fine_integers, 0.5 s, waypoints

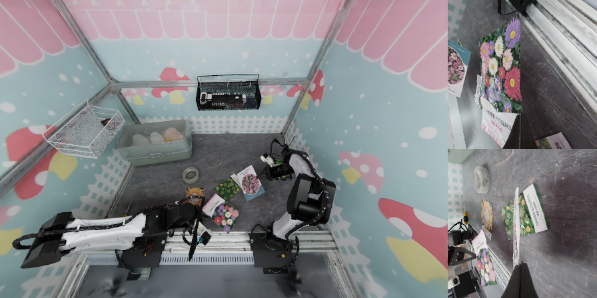R 283 -269 132, 7 74 -67, 16 -67 -72, 0. L 86 -3 99, 19 -69 -70, -63 46 -63, 0. Camera -53 -77 797, 62 0 -78, -1 -100 0
28268,-26885,13170,-23064,-1505,-1633,21,8627,-341,9866,10633,-26002,11789,0

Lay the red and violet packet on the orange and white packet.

28271,-26885,13169,-23060,-1496,-1619,0,11104,503,11174,18135,-23861,12475,0
